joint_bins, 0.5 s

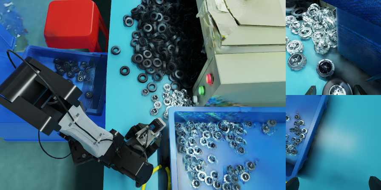R joints -13 77 99 -84 -6 -10, 278 -277 316, 47 0 -88, -2 -100 -2, 92. L joints -54 88 18 6 -53 -59, 242 129 23, 79 27 -55, 31 -95 -1, 49. Camera 142 -8 744, 14 36 -92, 93 -37 0

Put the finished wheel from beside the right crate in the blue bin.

128 128 128 128 128 128 255 128 128 127 130 128 129 134
